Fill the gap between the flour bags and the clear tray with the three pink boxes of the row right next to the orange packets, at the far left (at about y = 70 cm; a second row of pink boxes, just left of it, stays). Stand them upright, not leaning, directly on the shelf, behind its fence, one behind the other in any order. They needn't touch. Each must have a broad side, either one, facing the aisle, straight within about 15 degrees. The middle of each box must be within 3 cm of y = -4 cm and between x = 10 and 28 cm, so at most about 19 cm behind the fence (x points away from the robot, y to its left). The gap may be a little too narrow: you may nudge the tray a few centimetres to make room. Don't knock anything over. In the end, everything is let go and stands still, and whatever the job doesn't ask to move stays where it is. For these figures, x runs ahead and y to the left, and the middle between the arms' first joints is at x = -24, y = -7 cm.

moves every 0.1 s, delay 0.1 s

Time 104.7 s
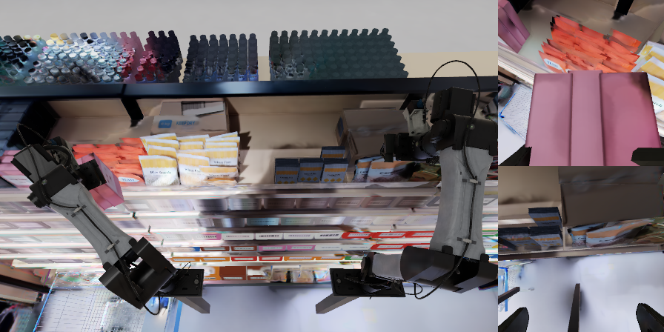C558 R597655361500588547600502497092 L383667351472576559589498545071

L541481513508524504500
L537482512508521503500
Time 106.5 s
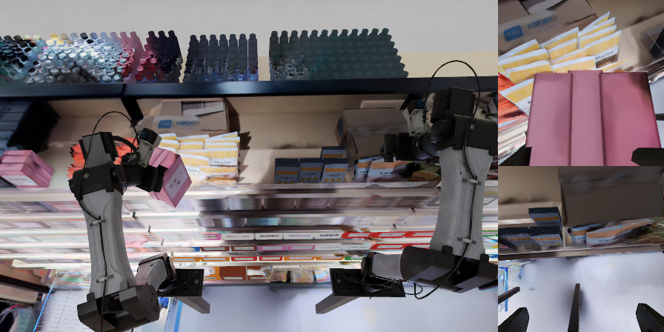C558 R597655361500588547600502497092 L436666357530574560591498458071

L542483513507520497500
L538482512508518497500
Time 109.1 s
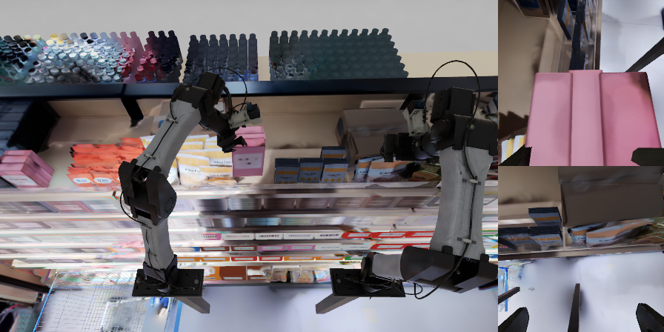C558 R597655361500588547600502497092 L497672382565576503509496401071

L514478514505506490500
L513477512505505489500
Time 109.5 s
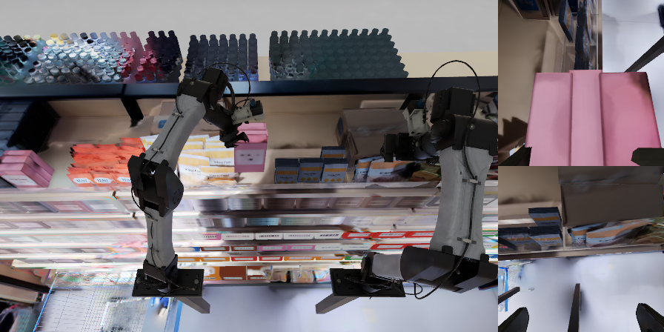C558 R597655361500588547600502497092 L499672386565576501506496400071

L512479511504504490500
L511479509504504490500
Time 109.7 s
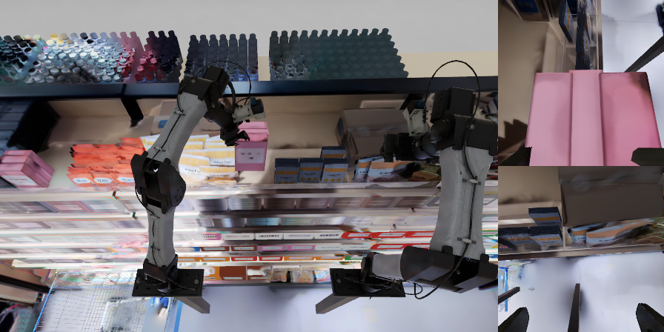C558 R597655361500588547600502497092 L500672387565576500504496400071

L509478506504503490500
L509478504504502490500
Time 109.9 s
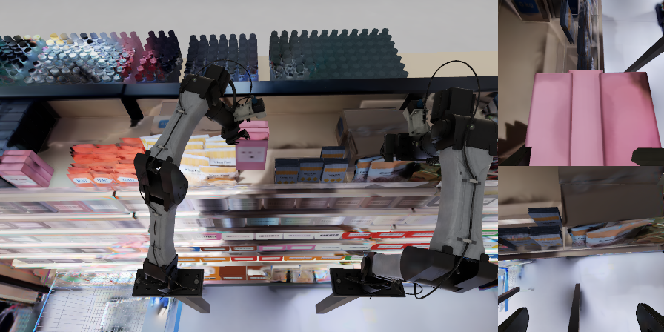C558 R597655361500588547600502497092 L500673388565576499503496400071

L509477503504502490500
L509477503504502490500
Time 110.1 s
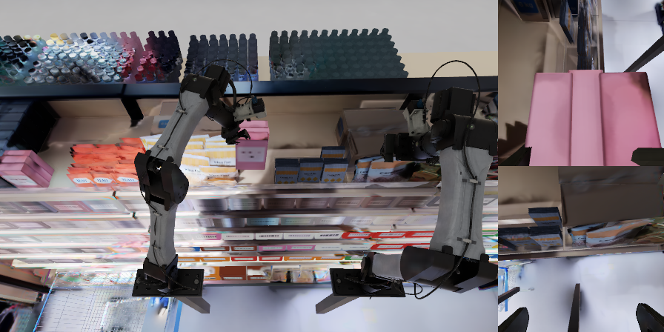C558 R597655361500588547600502497092 L500673388565576499503496400071

L508477503504502490500
L507481501503502491500
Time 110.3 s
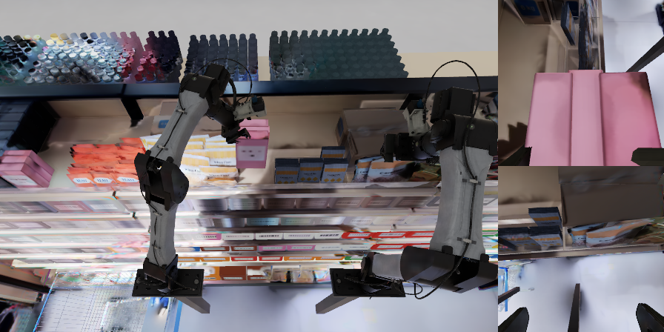C558 R597655361500588547600502497092 L500671389566575500503498400071

L506487500501502493500
L505492500501501495500
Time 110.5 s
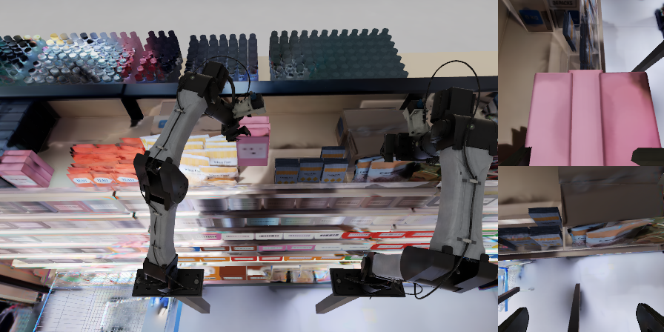C558 R597655361500588547600502497092 L501669389569573501502499400071

L504495500501501496500
L501499499
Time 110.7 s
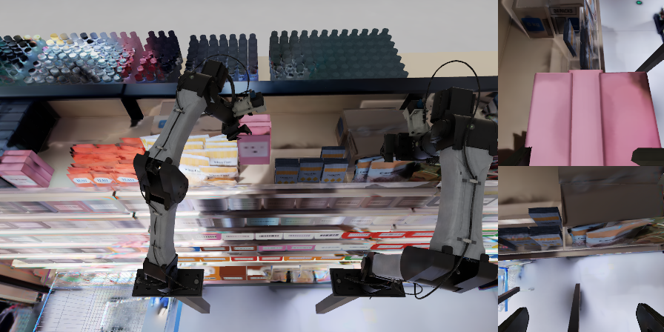C558 R597655361500588547600502497092 L502667389571570501501500400071

L500501497
L499502498
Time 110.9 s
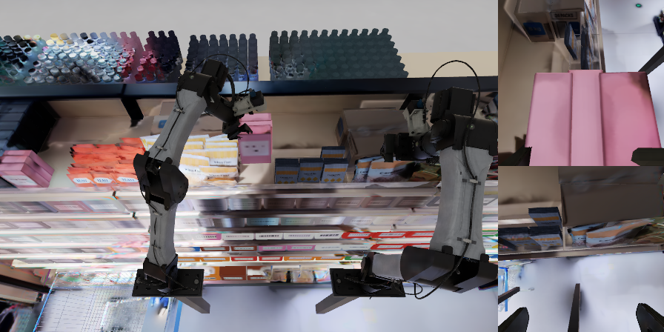C558 R597655361500588547600502497092 L502666389572569501501500400071

L499502498
L499501498
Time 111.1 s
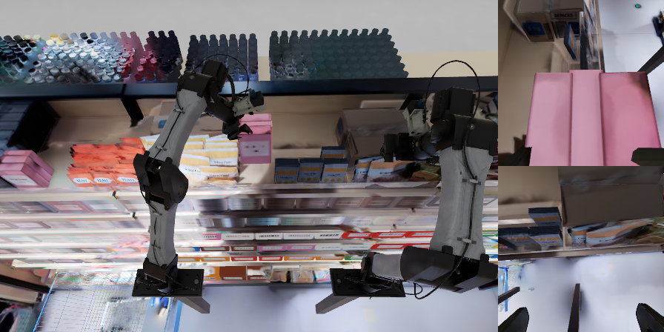C558 R597655361500588547600502497092 L502667389572569500501500400071

L499500498
L499498499
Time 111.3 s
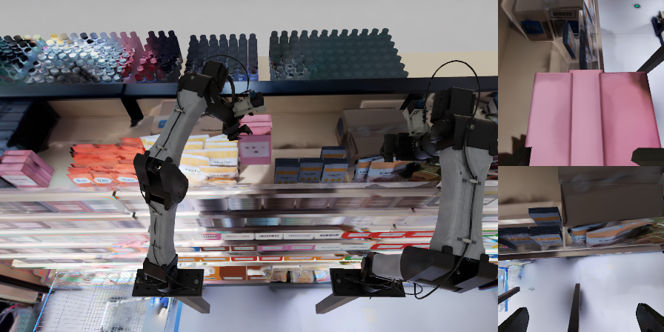C558 R597655361500588547600502497092 L502668389572570500501499400071

L499496499
L499496499
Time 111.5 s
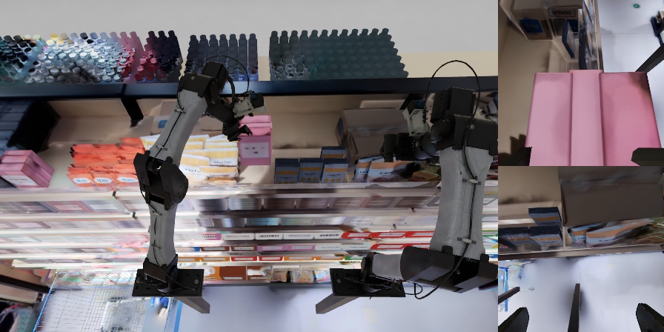C558 R597655361500588547600502497092 L502668389572570499501498400071

L499496499
L499496499
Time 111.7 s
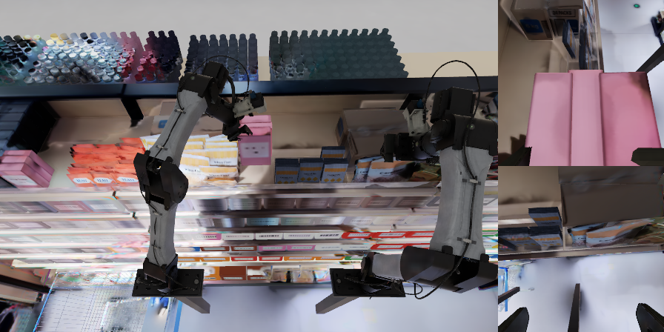C558 R597655361500588547600502497092 L502668389572570499501498400071

L499495499
L499496499
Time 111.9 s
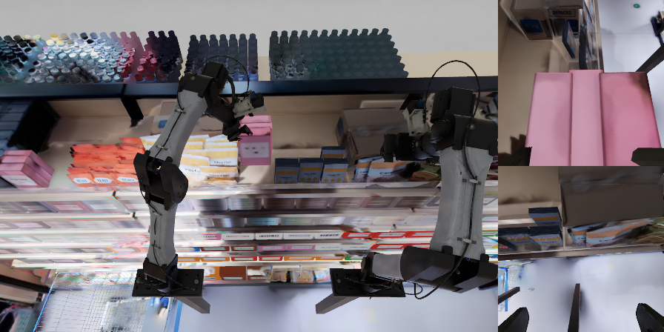C558 R597655361500588547600502497092 L502668389572570500501498400071

L499497499
L499498500
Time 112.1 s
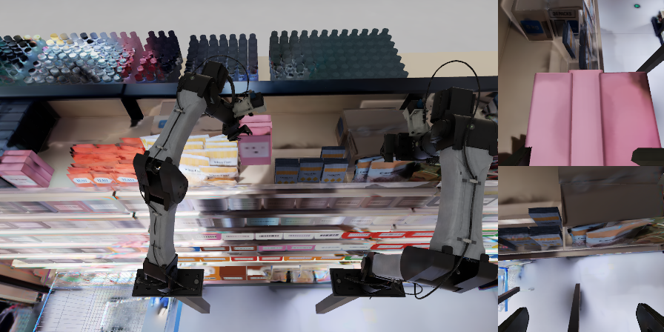C558 R597655361500588547600502497092 L502667389572569500501499400071

hold
L500502501
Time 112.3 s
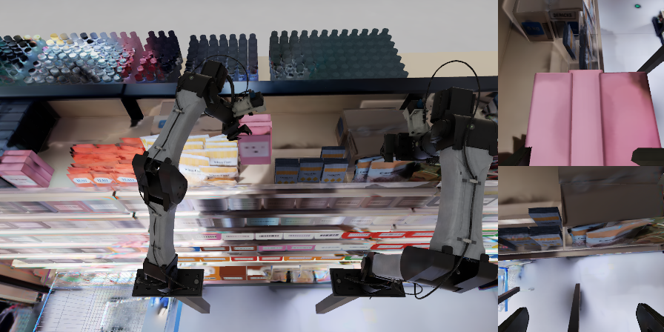C558 R597655361500588547600502497092 L502666389572569500501500400071

hold
L501504502499500502500
L502506503499500503500
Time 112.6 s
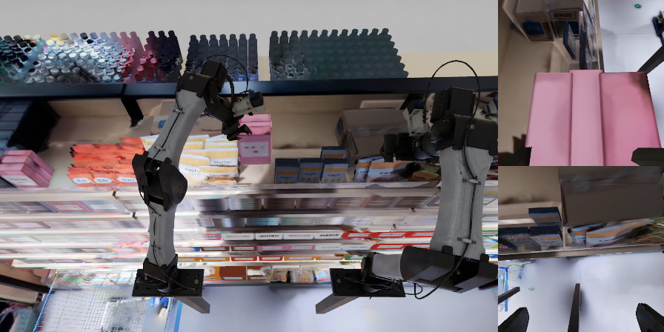C558 R597655361500588547600502497092 L502666389572569500501500400071

L503507505500500504500
L505510507500500504500
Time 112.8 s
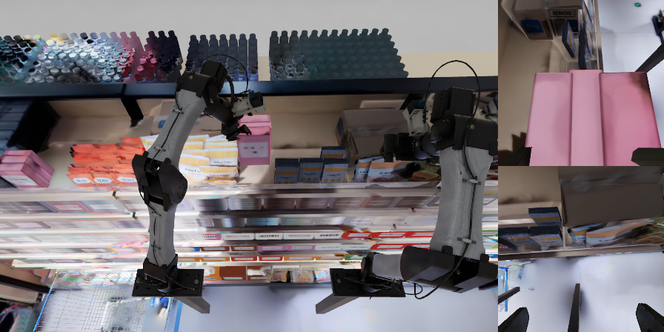C558 R597655361500588547600502497092 L501666388571570501501500400071

L505527507499500504500
L505544506498500503500
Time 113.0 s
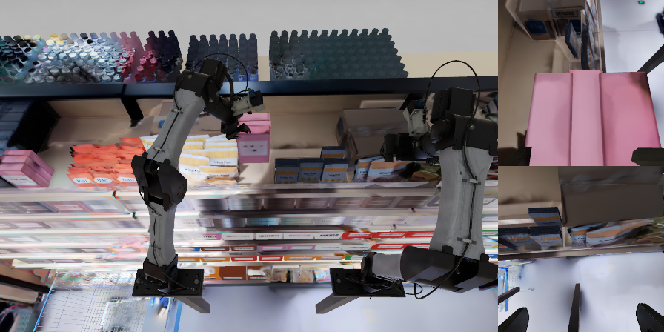C558 R597655361500588547600502497092 L501665389571571503502502400071

L504544502496500504500
L502539494495500504500
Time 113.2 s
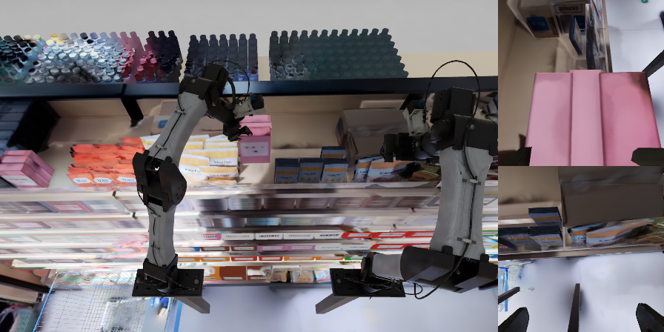C558 R597655361500588547600502497092 L502673392570571503502502400071

L504529496
L505532495
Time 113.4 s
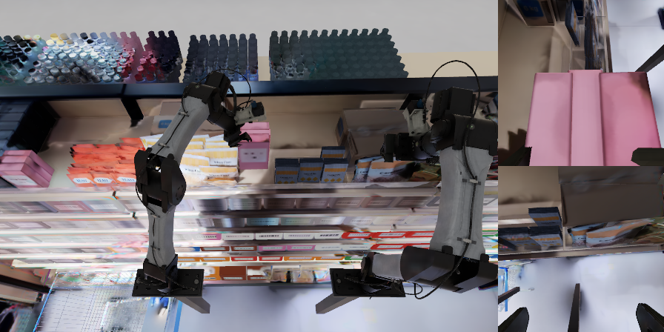C558 R597655361500588547600502497092 L501680392569573502502500400071

L504536493
L504536493
